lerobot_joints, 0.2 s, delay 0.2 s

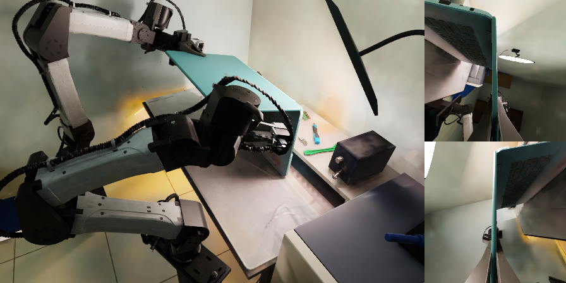R joints -35 27 39 -32 -59 84, 217 -203 288, 89 43 -18, -24 10 -97, 6. L joints -1 90 68 -8 72 -73, 375 60 275, 24 -96 -15, 24 -10 97, 6. Camera -214 -503 632, 57 51 -65, 66 -75 0
{"right_j1.pos": -34.6, "right_j2.pos": 27.2, "right_j3.pos": 38.9, "right_j4.pos": -31.6, "right_j5.pos": -58.8, "right_j6.pos": 84.0, "right_grip.pos": 6, "left_j1.pos": -1.4, "left_j2.pos": 90.4, "left_j3.pos": 67.8, "left_j4.pos": -7.9, "left_j5.pos": 72.0, "left_j6.pos": -72.7, "left_grip.pos": 6}

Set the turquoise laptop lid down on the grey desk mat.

{"right_j1.pos": -37.1, "right_j2.pos": 28.9, "right_j3.pos": 39.8, "right_j4.pos": -34.7, "right_j5.pos": -59.9, "right_j6.pos": 81.2, "right_grip.pos": 28, "left_j1.pos": -1.6, "left_j2.pos": 91.0, "left_j3.pos": 67.5, "left_j4.pos": -9.0, "left_j5.pos": 71.7, "left_j6.pos": -72.9, "left_grip.pos": 0}
